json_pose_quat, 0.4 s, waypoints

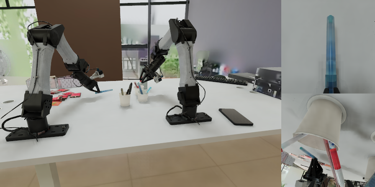R 377 -167 109, 12 65 -75, -95 -15 -28, 36. L 426 122 35, 34 -57 -75, -87 -49 -2, 7. Camera -580 22 329, 94 -18 -31, -18 -98 0
{"right": {"position": [0.377, -0.167, 0.109], "rotation": [0.313, -0.742, 0.570, 0.161], "gripper": 0.036}, "left": {"position": [0.426, 0.122, 0.035], "rotation": [0.169, 0.807, -0.474, 0.310], "gripper": 0.007}}

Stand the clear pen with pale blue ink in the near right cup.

{"right": {"position": [0.373, -0.176, 0.146], "rotation": [0.321, -0.750, 0.559, 0.150]}, "left": {"position": [0.416, 0.101, 0.131], "rotation": [0.097, 0.764, -0.552, 0.321], "gripper": 0.000}}
